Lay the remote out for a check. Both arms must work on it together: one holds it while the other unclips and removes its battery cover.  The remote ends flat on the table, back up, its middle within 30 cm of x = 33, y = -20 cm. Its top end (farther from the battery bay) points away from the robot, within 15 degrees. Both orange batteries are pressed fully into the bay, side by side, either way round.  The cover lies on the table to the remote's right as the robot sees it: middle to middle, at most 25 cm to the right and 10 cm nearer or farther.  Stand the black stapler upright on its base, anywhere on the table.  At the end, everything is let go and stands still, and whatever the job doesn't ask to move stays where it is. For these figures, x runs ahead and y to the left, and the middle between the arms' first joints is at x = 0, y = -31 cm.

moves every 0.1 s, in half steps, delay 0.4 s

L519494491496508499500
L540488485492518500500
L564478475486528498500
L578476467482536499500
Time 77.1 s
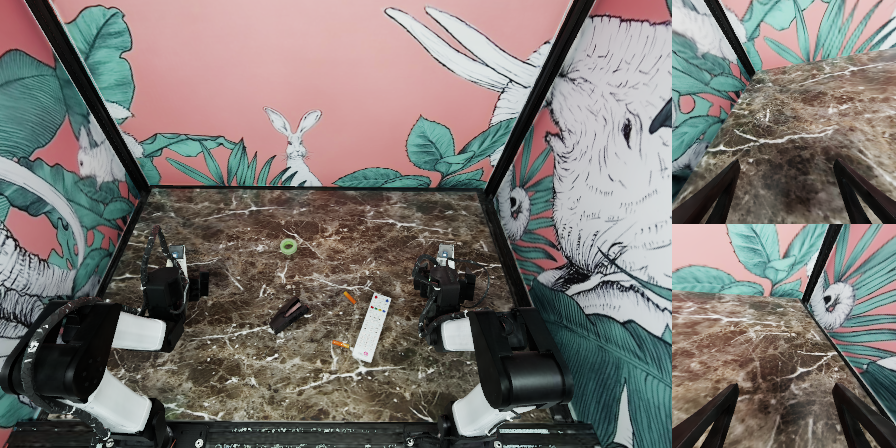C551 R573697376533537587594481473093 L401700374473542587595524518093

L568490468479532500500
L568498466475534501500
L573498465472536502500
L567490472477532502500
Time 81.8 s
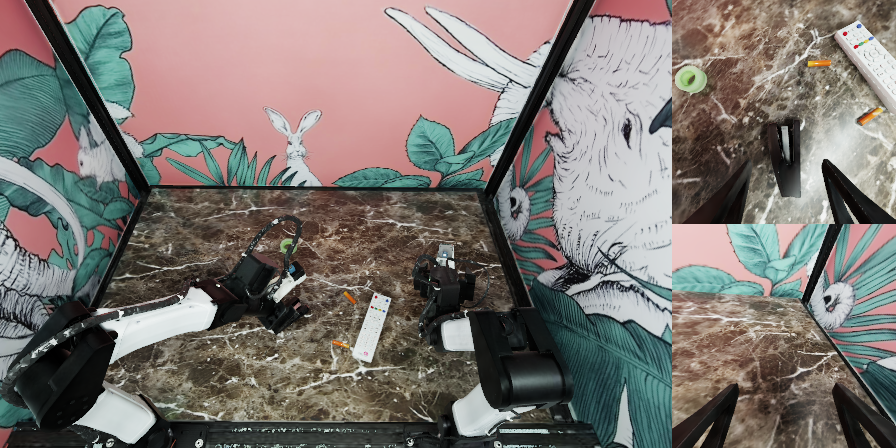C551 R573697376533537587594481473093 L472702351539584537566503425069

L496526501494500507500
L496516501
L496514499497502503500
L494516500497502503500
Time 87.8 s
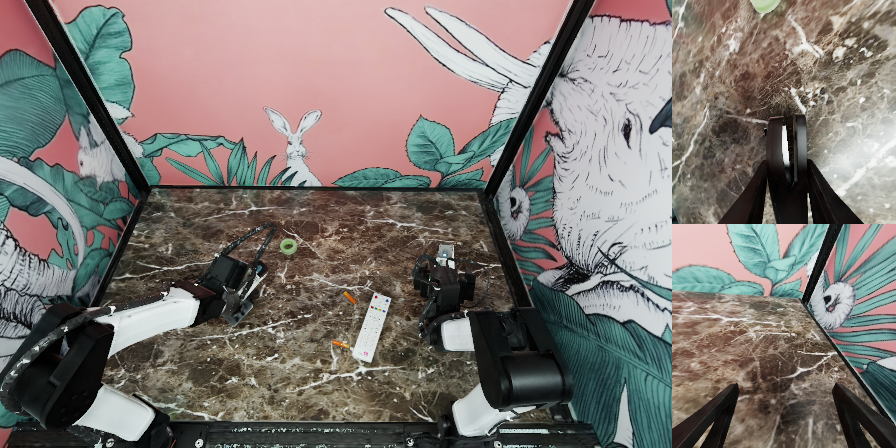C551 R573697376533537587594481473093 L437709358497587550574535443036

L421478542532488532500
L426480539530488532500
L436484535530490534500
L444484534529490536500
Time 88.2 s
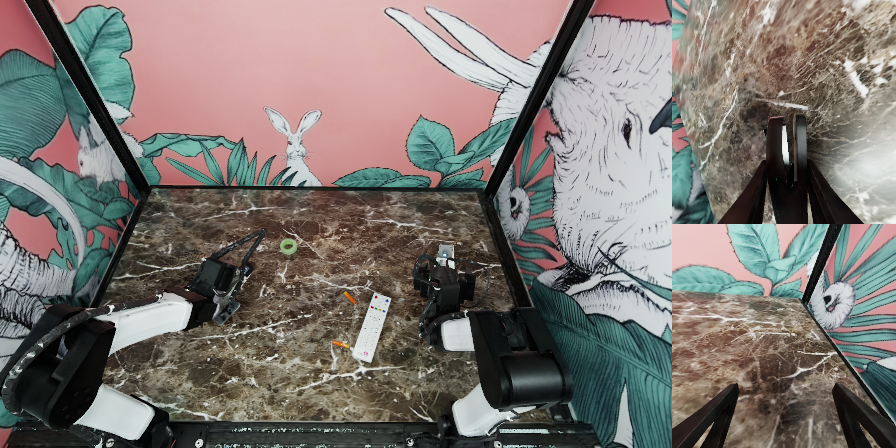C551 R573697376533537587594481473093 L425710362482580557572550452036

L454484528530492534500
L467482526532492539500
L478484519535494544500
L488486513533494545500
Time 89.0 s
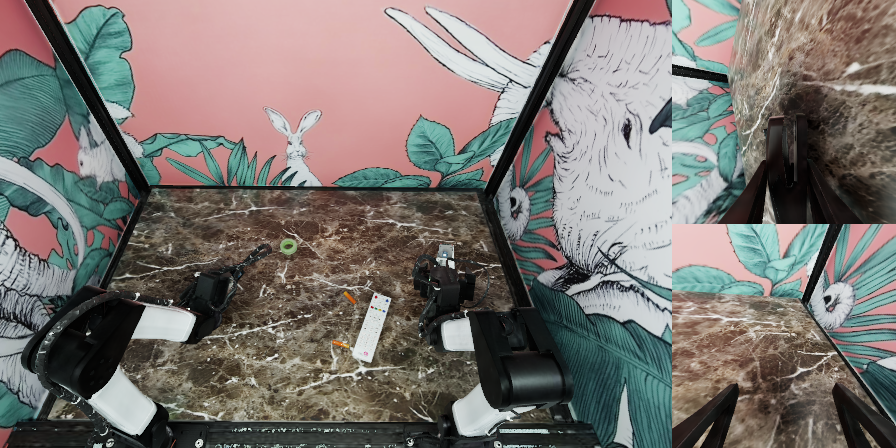C551 R573697376533537587594481473093 L414712367455555571552580470036

L494502498506498508500
L495500496
L495500494
L493500494
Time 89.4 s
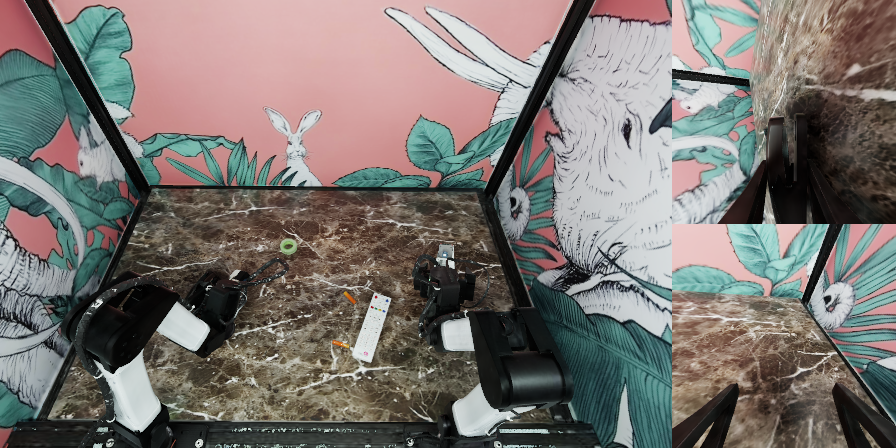C551 R573697376533537587594481473093 L414712368449542575540589478036

L493502494
L493500494
L495500494
L497500497
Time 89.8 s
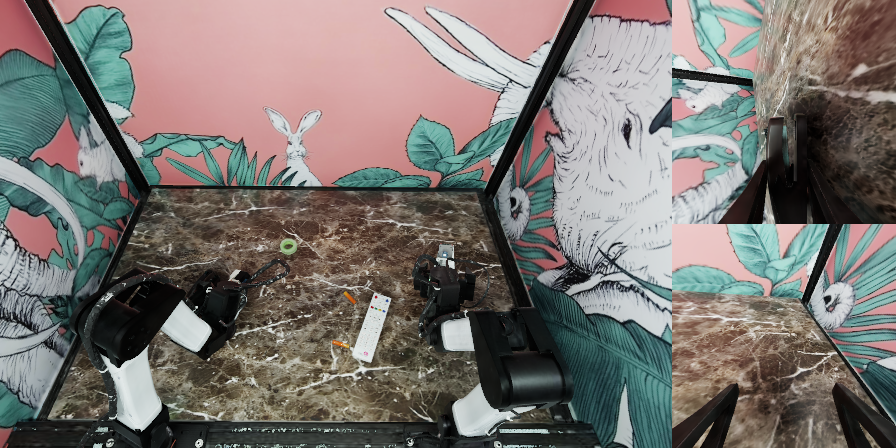C551 R573697376533537587594481473093 L414712368448540575540590480036

L497502497
L497500497
hold
hold
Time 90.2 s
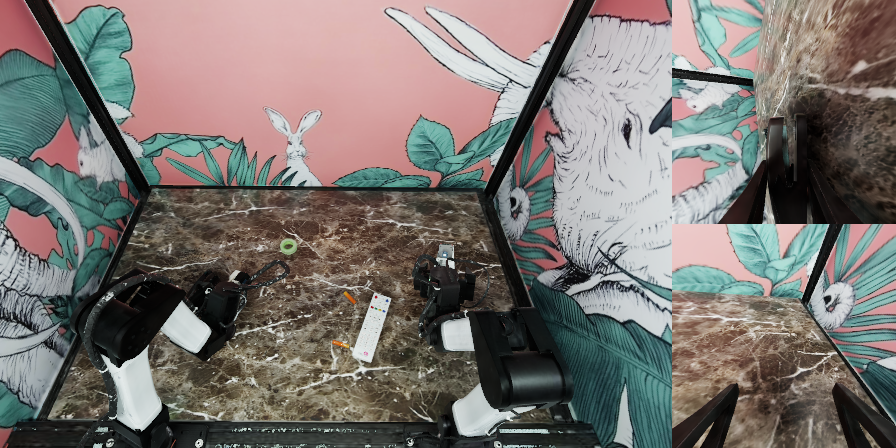C551 R573697376533537587594481473093 L414712367448540575539590480036

hold
hold
R484500489493502504500 L498498501500500500514
R469500478487502509500 L496496501500500500505
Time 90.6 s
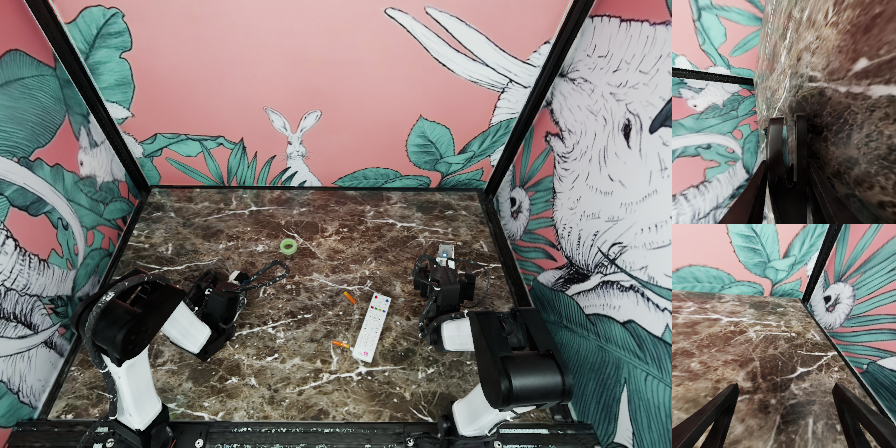C551 R573697376533537587594481473093 L414712367447539575539590480036

R447496461477504514495 L498494501498502499508
R437490452472508517495 L501492504
R456498458475512514500 L500492506
R461516447467514513500 L500488506499504496509
R461528434459516513500 L502484509499504496509
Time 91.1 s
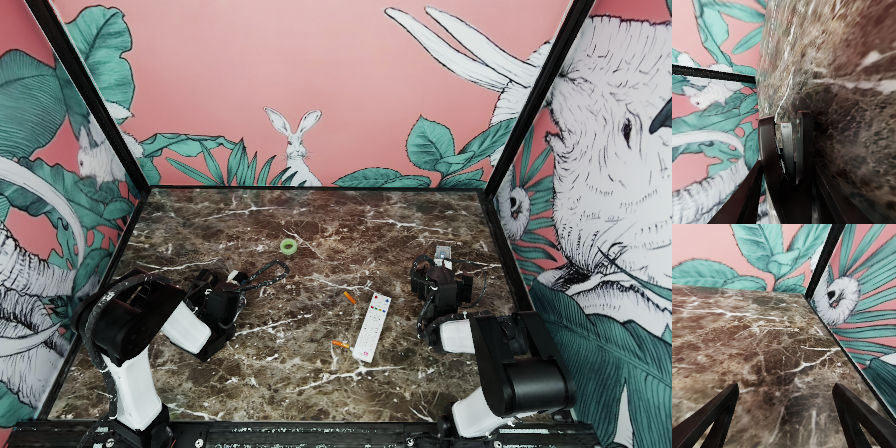C551 R569697374530543585595482475091 L413712367445538575538591481045

R468520445466514511500 L502488507499504496505
R462508443469514512494 L512492503499504496500
R462510437465518513494 L518490503502504494500
R469510443471514508500 L518490503502504494500
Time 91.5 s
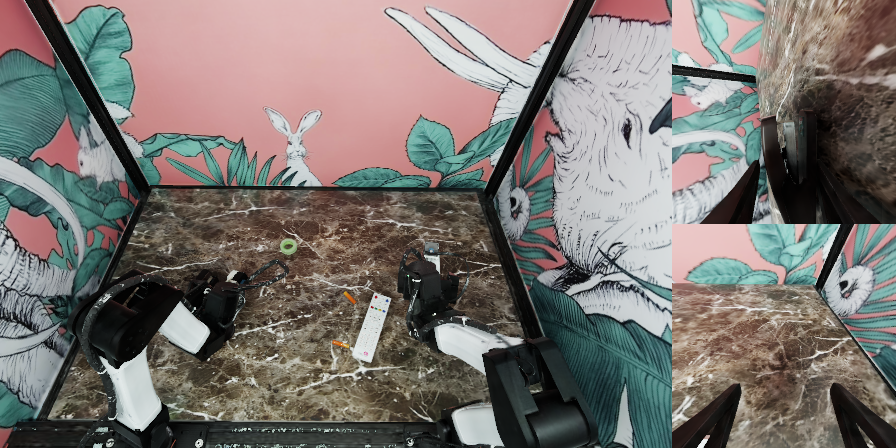C551 R558696369527555579596488476088 L412710367445538574537591481057

R465510442470514510500 L523490500502502494500
R465520434466516509500 L525490499504502493500
R471518444471512506500 L525490501504502493500
R465524442469512508500 L525486501504500493500
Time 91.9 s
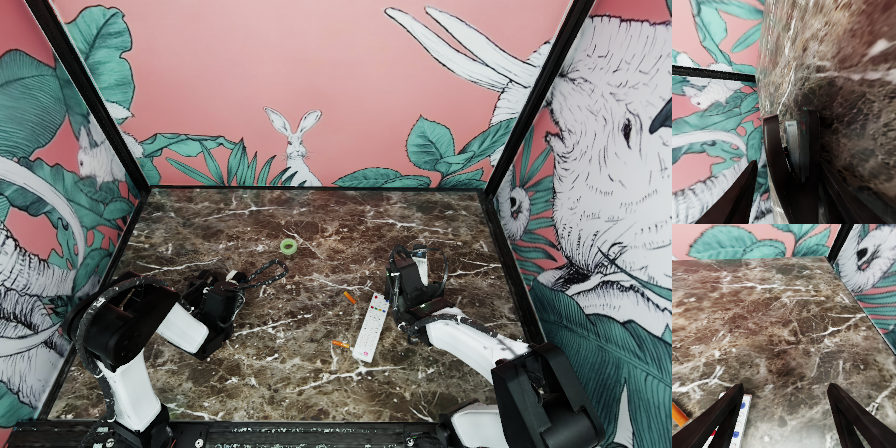C551 R548695363522567571597493476083 L412710366445539574536591479057

R461534434464512510500 L527482500504500493500
R462530443468510509500 L527482502504500493500
R457534440466510511494 L529464500507500492500
R460538438466510511494 L530448498507498492500
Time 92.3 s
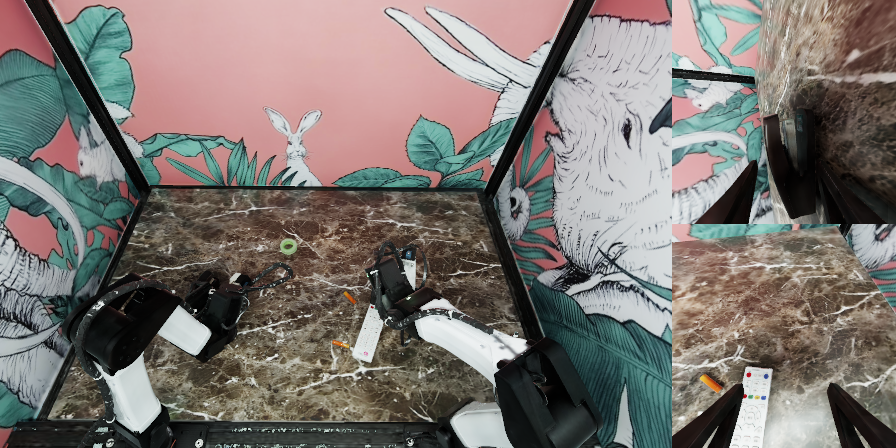C551 R542696357521575562596496472083 L414710364445539574536591478057

R461536443468508509500 L527442500509498492500
R468532447472508509500 L521440500506496493500
R478524454476508505500 L511448497503496497500
R482518461478506504500 L509450496
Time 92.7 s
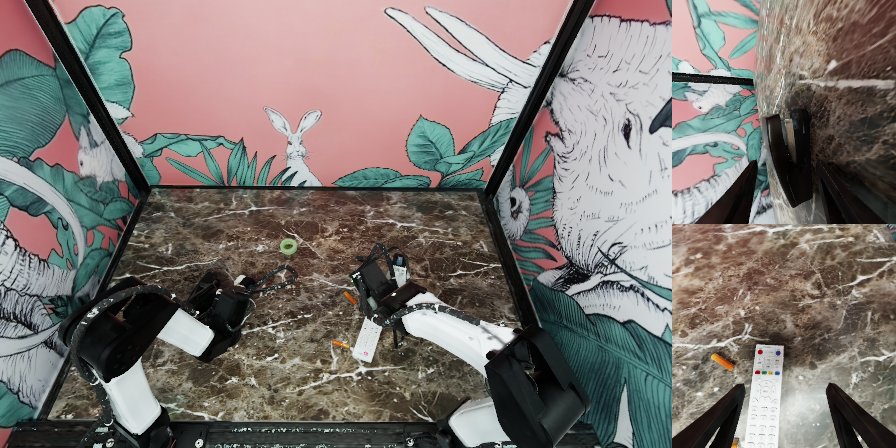C551 R534700351517584551595499469077 L419708363447540574536590476057

R487516465481504501500 L509452498
R491514468484502499500 L508458500
R494514469486502498500 L508462502
R496512472486502498500 L508464502504496495500
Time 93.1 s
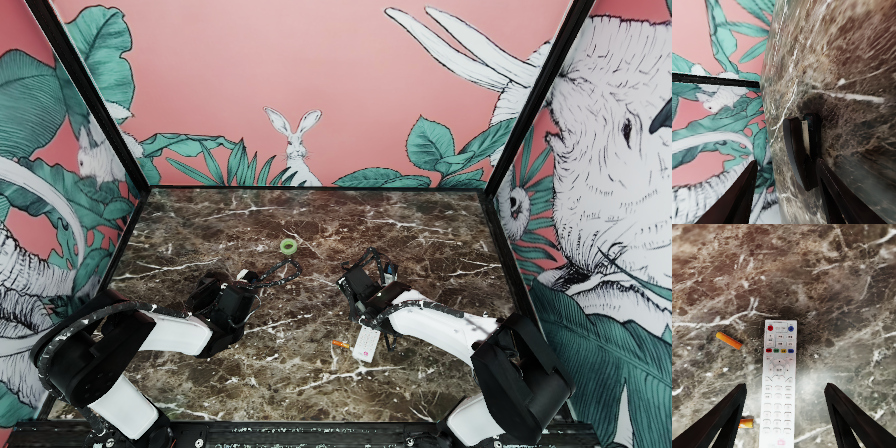C551 R528704346513590542594502467077 L421701362447540575537590478057

R497510474486502498500 L507462504506496495500
R497510474487500496500 L509462505506498493500
R497510474487500496500 L507462504506498493500
R498508477489500495500 L507466504506498493500
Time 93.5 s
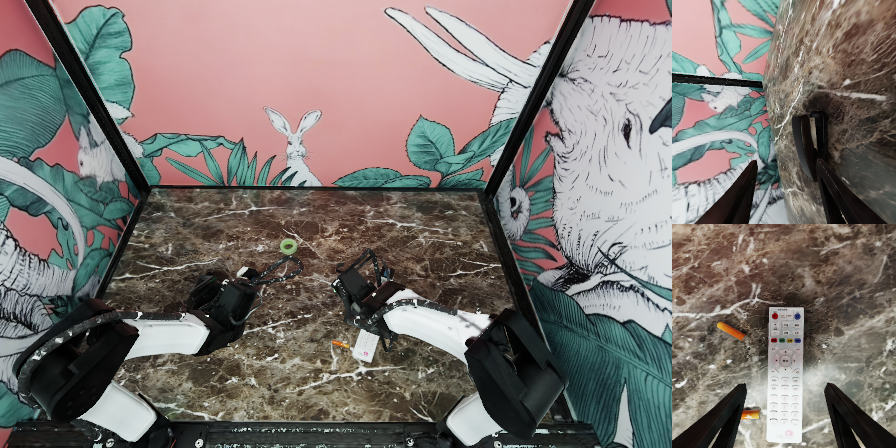C551 R525706344511592538594503465077 L422697362447540574536590477057

R504506478489500495500 L508472507508498494500
R508504481492500493500 L508476507508498494500
R509504482492500493500 L506478508508498494500
R509502482492500493500 L506478508508498494500
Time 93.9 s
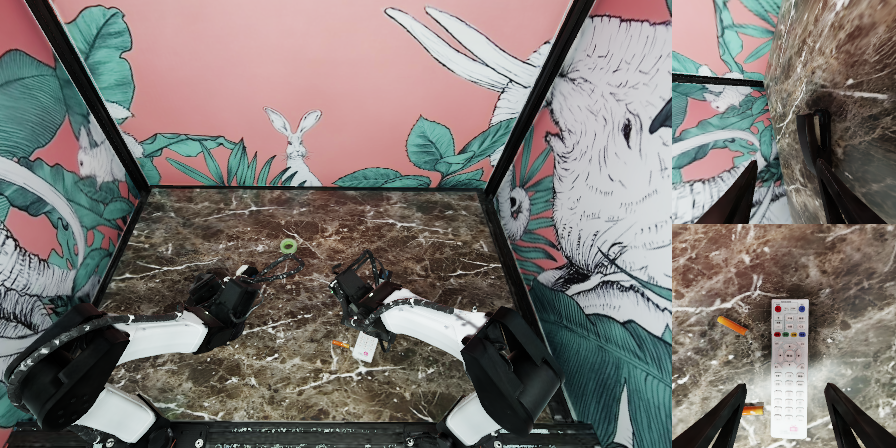C551 R524707343509593536593504465077 L422695361446541574536590477057

R509502482492498493500 L506478508508498494500
R508502486493498494500 L506480508508498494500
R505502489495498494500 L505484506506498495500
R504502493 L501492502
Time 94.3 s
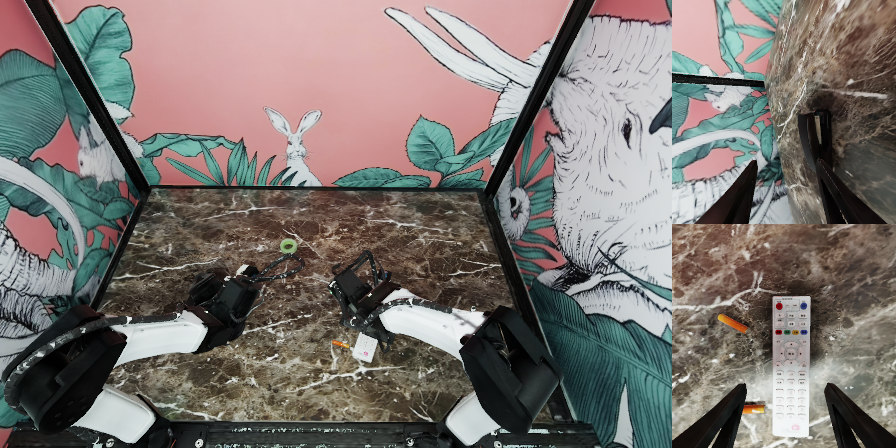C551 R524707342509593535593504464077 L422694361446541574536590477057

hold
hold
hold
hold
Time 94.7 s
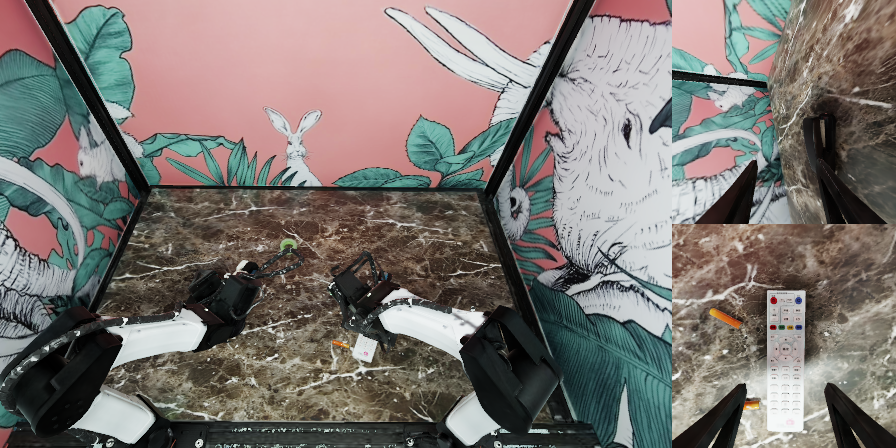C551 R524707340511594532594501465077 L423692362447539575539590480057

R499516502
R499528502
R499538502
R500532500
R501528498501502502495
R500524500501502502495
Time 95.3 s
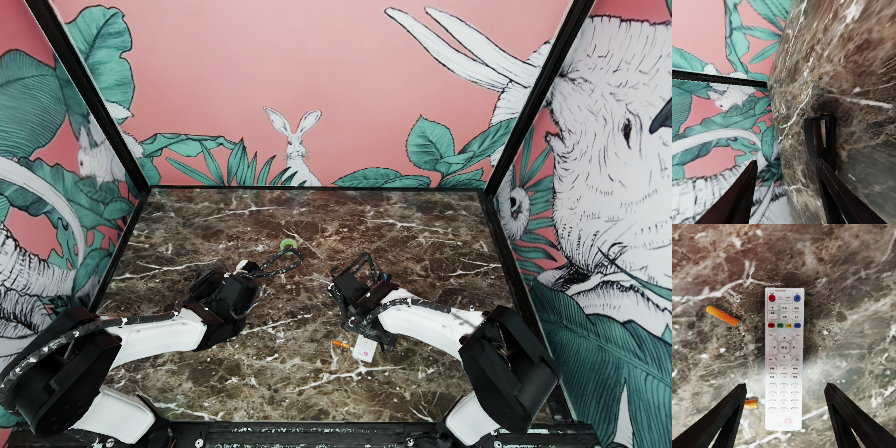C551 R524708340512594532594500465077 L423692362446539575539590480057

R500528500
R501530498
R501528498
R501526498
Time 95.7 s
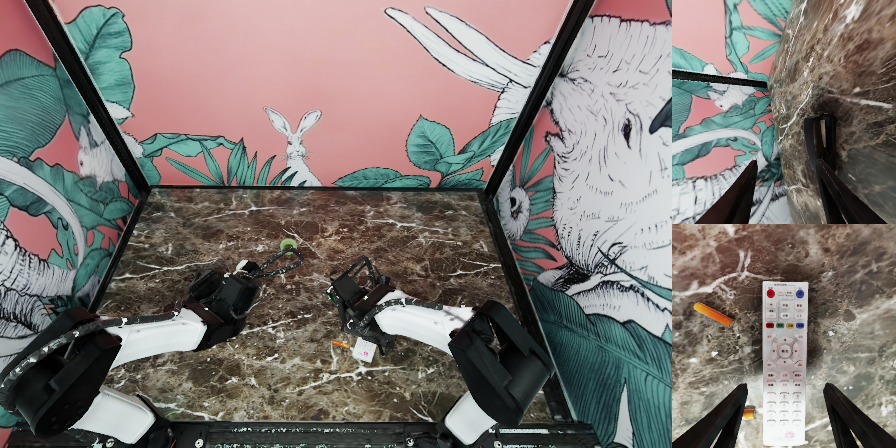C551 R524712340512594532594500465073 L423692362446539575539590480057

R501522498
R501518496
R501514496
R503510497
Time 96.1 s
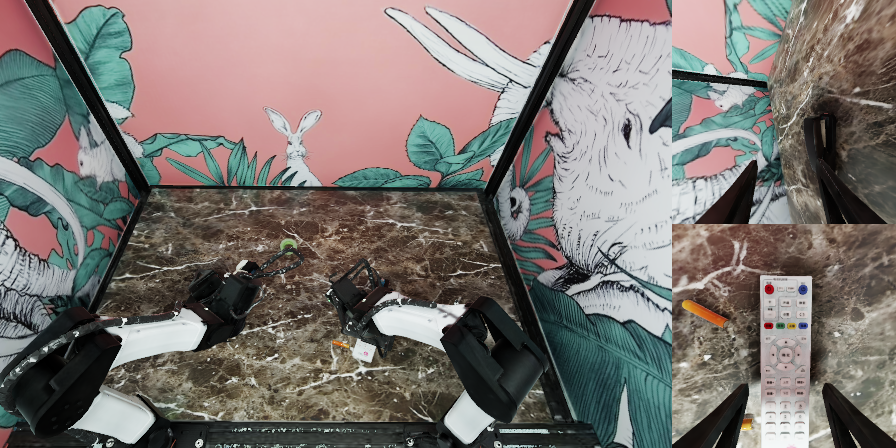C551 R524715340513594531593499464073 L423692362446539575539590480057

R503510497
R504510495
R504510495
R504508495
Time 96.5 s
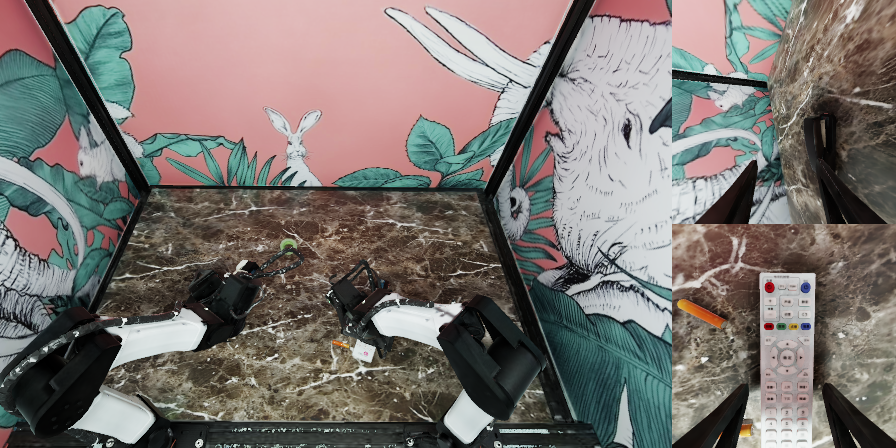C551 R524716341512594532593500464073 L423692362446539575539590480057

R501504498
hold
hold
hold
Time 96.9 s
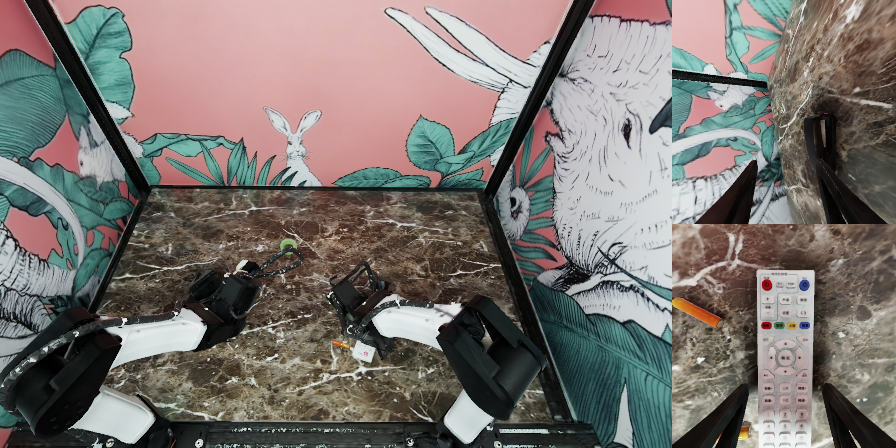C551 R525717340513594531593500464073 L423692362446539575539590480057

hold
hold
R501500498500500500492 L503498503501502490500
R501500498500500500492 L507496506504502480500
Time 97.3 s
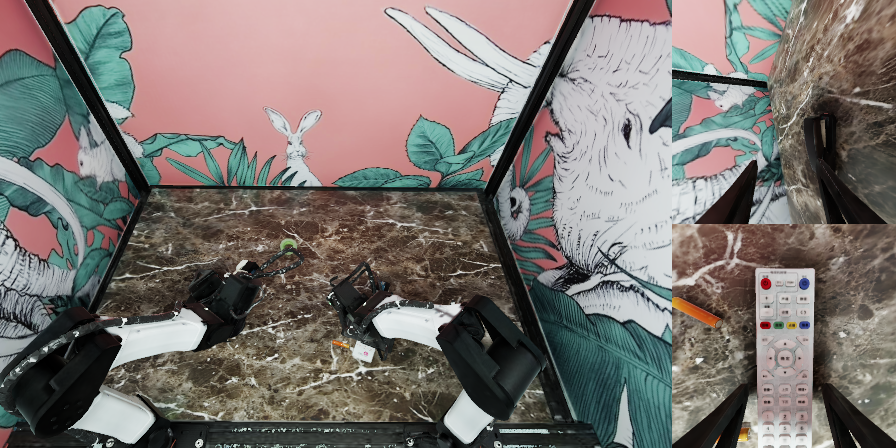C551 R524717340512594532593500464073 L423692362446539575539590480057

R500500500500500500484 L516496511504502464500
R500500500500500500484 L518498516506502452500
R499500502500500500484 L522500519504502445500
R499500502500500500484 L525500520505502441500
R500500500500500500484 L530502519503504438500
R500500500500500500492 L530502519504504437500
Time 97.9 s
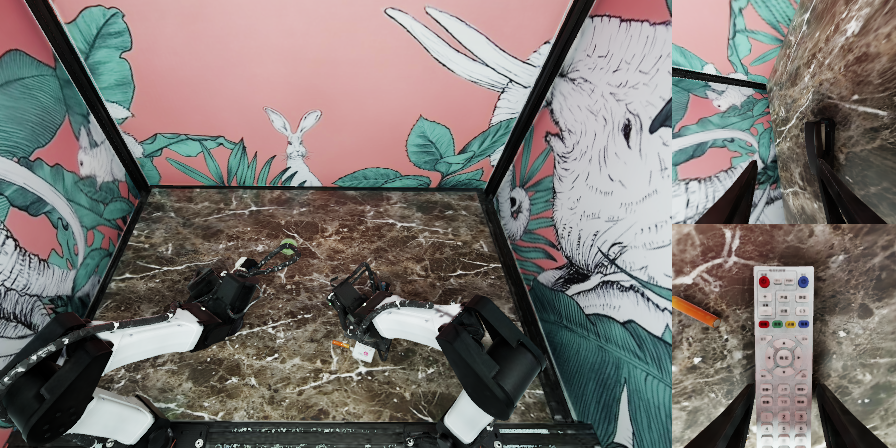C551 R525717340512594532593500464052 L424690363451543576549586483057

R500500500500500500492 L532502518504504437500
R500500500500500500492 L534498518504504437500
L538496519505506435500
L536494519505506435500
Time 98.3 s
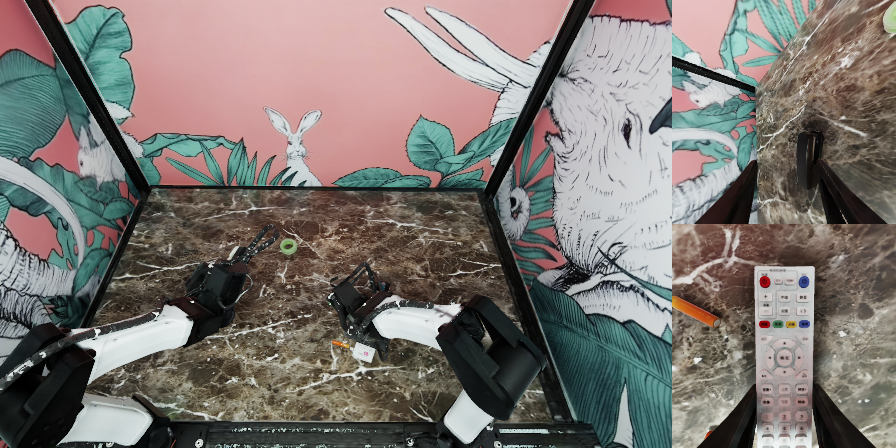C551 R525717340512594532593500464048 L426688366463551578570571487057

R499484502505500504490 L538490519505508435500
R499470502510500509490 L542488521505508433500
R491452502513496520490 L544486519505508433500
R482436505514494529490 L546482520506510431500
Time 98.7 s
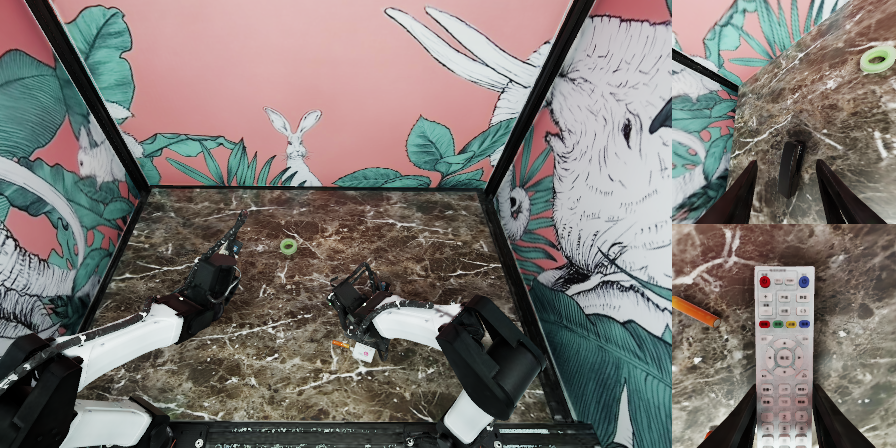C551 R525717340512594532593500464048 L428688368478557579586549488057

R466434509510488536490 L547480518506510431500
R457442510505484539490 L545478517506510431500
R454450507498480541490 L546480513505512433500
R452450509498478543490 L547480512503514432500
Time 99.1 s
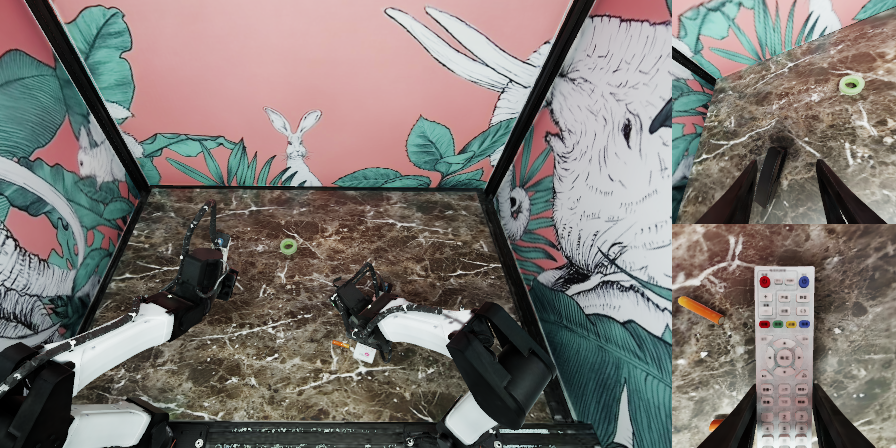C551 R524713339505594535593508465048 L431688369495561579597523489057

R445444509501478546490 L546482507503514434500
R440438512502476549490 L547484503501516434500
R437434515504476551490 L548486501500518435500
R437432517506476552490 L546486499498518435500
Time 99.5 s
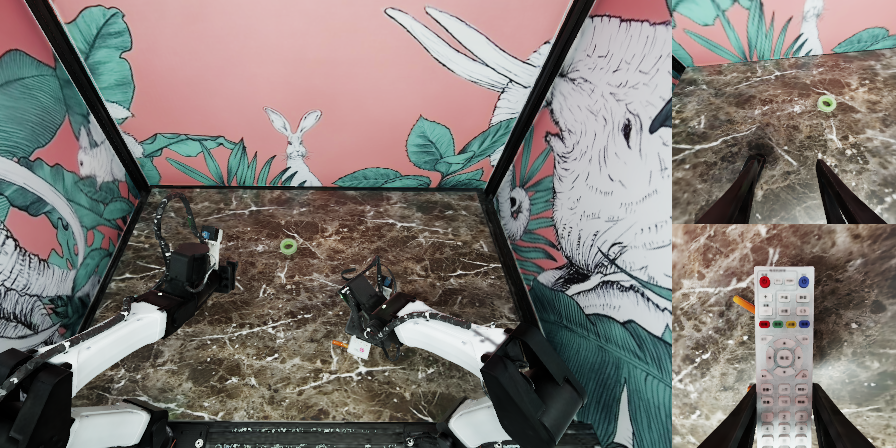C551 R519706339486593533592524470048 L434686372513559580599494489057

R434430518507476554490 L546488499496520436500
R432426520511476555490 L547490495494522436500
R432426520513476556490 L548492493493526438500
R434426518513476556490 L547490489493526438500
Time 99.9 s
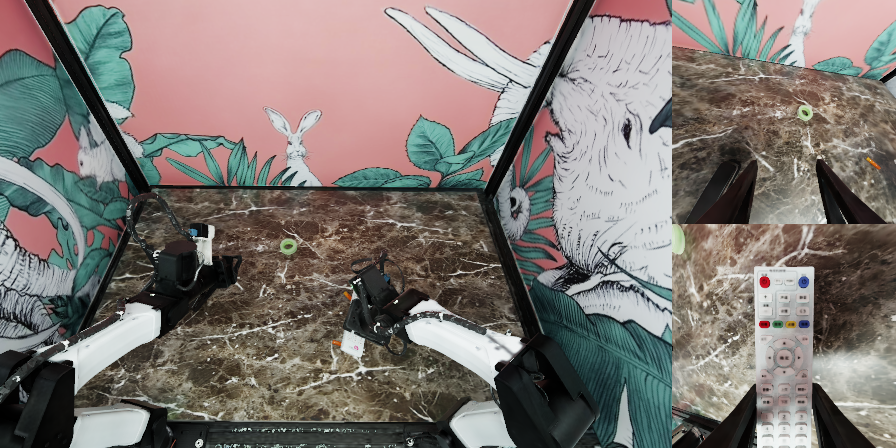C551 R513702338466590527588541475048 L437684372531553579593466486057

R437430517512476558490 L548486487491530439500
R440434514512476558490 L546484484491530439500
R440440512512476558490 L547482482490532441500
R438442511512476558490 L546484478490534443500
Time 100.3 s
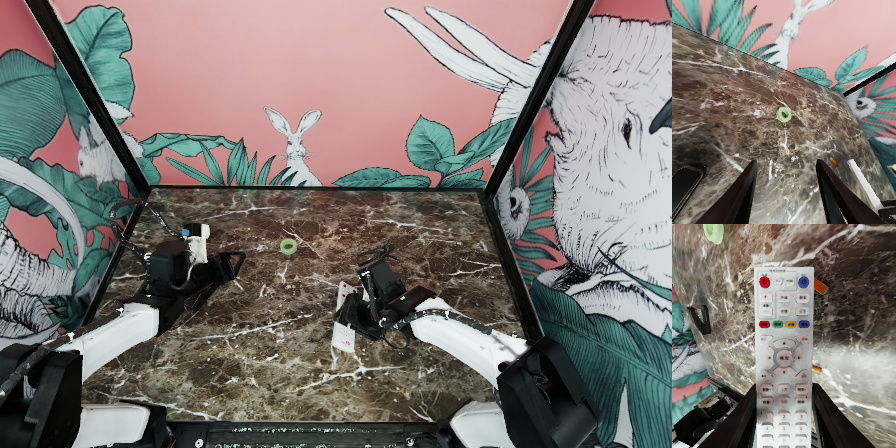C551 R505696339445581522579559481048 L441684373549545575579441484057

R440444514512476558490 L545482474487536444500
R442440514512478560490 L542482469487538446500
R444436515514478560490 L542482464485540450505
R444434513516478561490 L541484460482544453505
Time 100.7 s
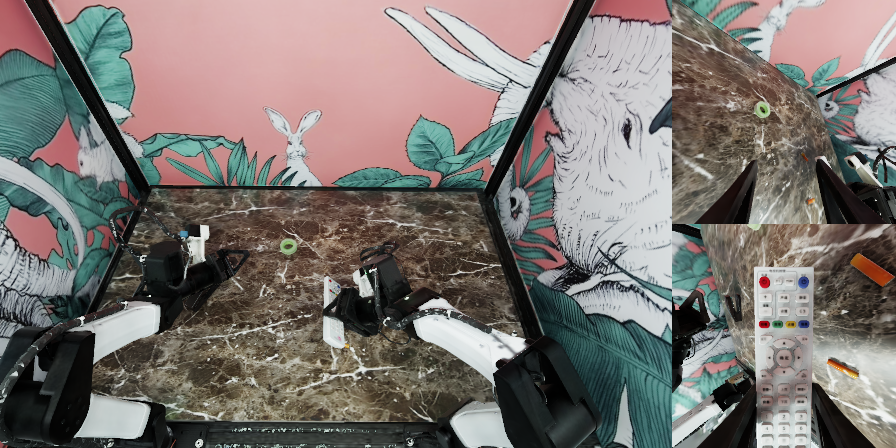C551 R498692339427566517565575486048 L446683372566534567559421483057

R446430513517478561490 L540486455481546457507
R447428511517478561490 L539486453479548458500
R461430512519482549490 L530484463488538471500
R466428509519484547490 L527482464489538474500
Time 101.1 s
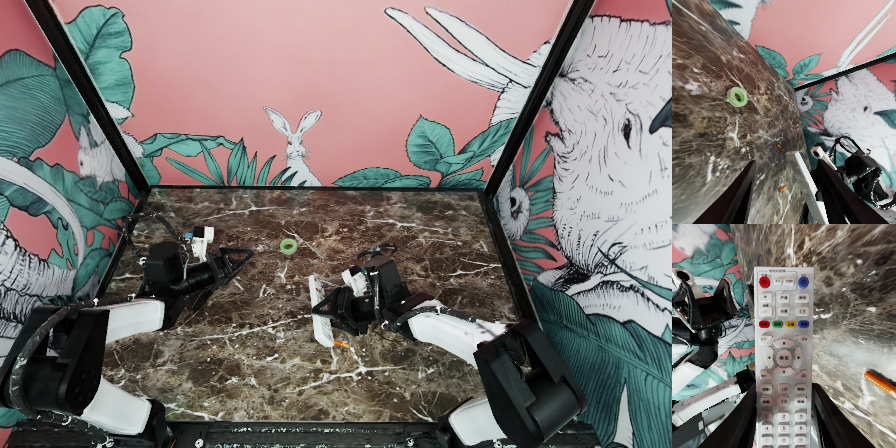C551 R491691339413549510548587488048 L451682370580523555536408485062

R471428508520486545490 L524478467492536477500
R471438506519484543490 L524484469490536476500
R479446502519488535490 L517490472492530483500
R482444499520488533490 L517490472494528484508
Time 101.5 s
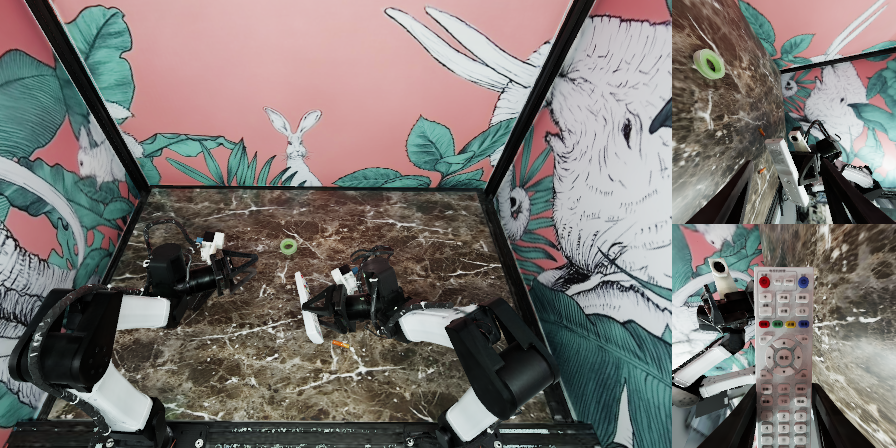C551 R485688340405531505530595489048 L455682366590515541519402492066

R480442496522488531490 L517490472496528486508
R478446496520486533490 L519494472492530485505
R478450496518486532490 L517496470492530485500
R482448497519488528490 L514496473494528486500
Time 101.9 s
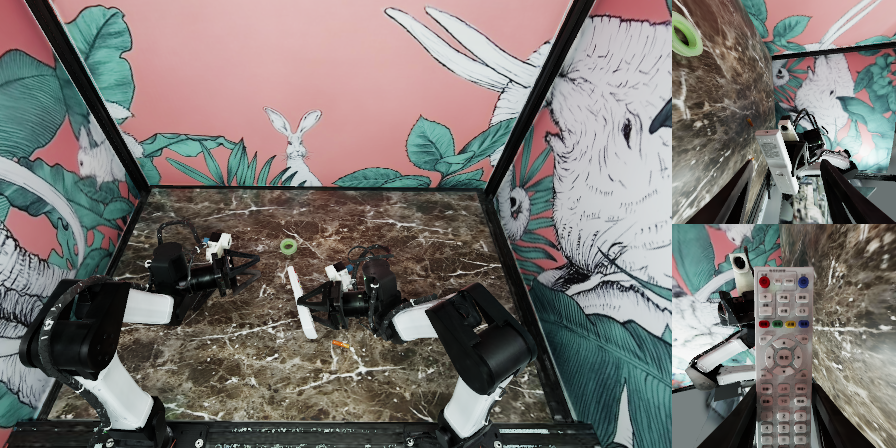C551 R482686342402518503517598489048 L457681364595508531510401497069

R488446499522492525490 L512496474498522491500
R492444500524494519490 L508494479502518494500
R494450500524496517490 L506494481503514497500
R494458500521496512490 L505498483503512497500
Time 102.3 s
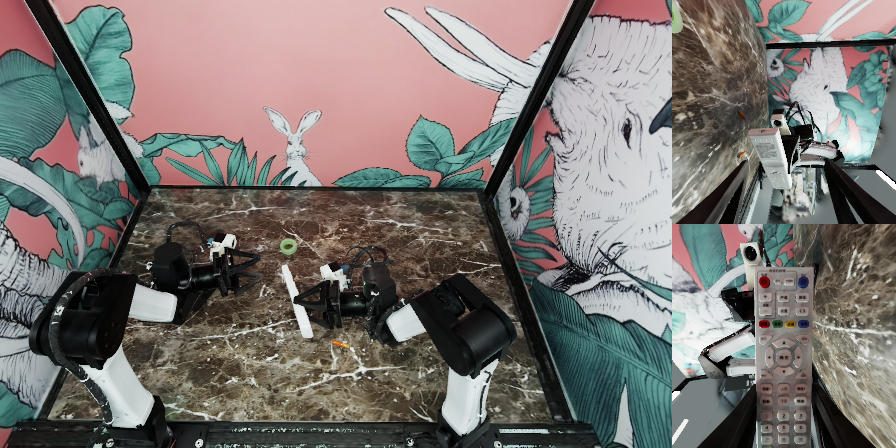C551 R479686342400509499509599488048 L459680363597503523503400502074

R494462500519496512490 L504502485502512499500
R495468503516496509490 L504506487502510499500
R497474503514498508490 L503506490500506500500
R499484502509500505490 L501504496
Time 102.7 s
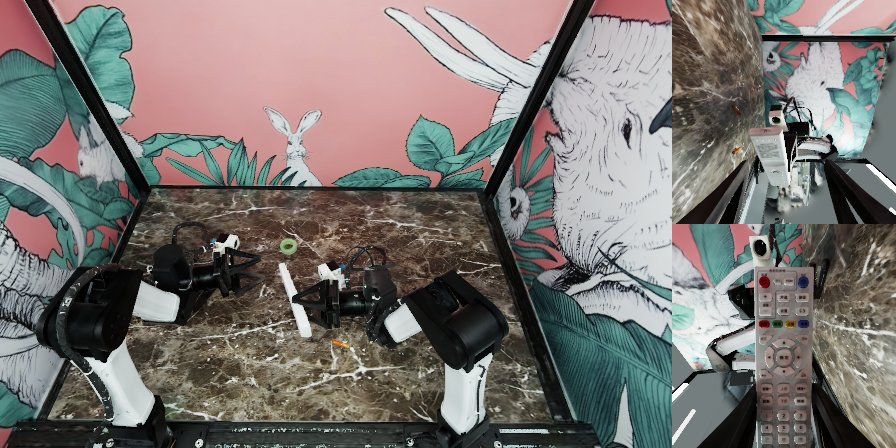C551 R479683341400504498504600491048 L459679362598501520501400502074

R500494500
hold
hold
hold
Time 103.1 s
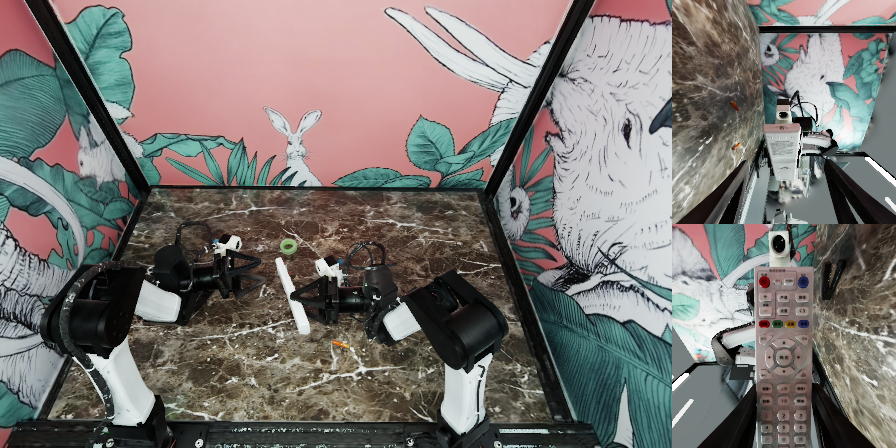C551 R478679341400500496500600498048 L460680360599500515500400501074

L510500503
L520500504
L531500507
L534500512
L528502517499494502500
L516504517499492502500
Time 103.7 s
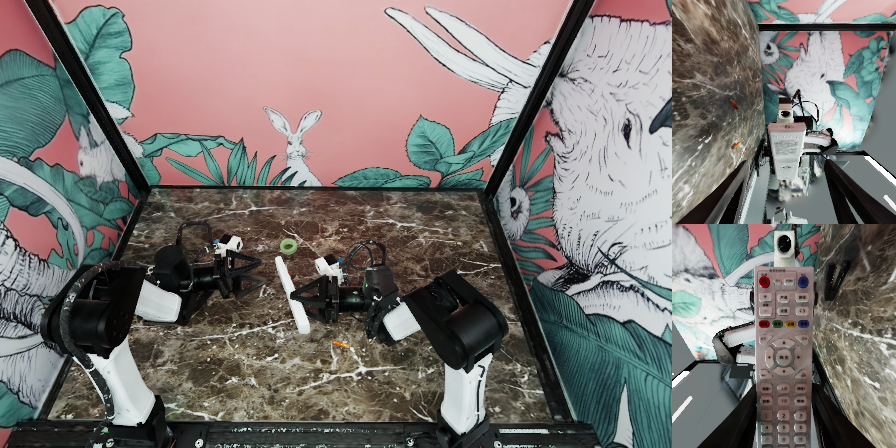C551 R478679341400500496500600499048 L461679359599500513500400501074

L512506516498492501494
L512506516499492502494
L517504513499494502500
L519504514499494502500
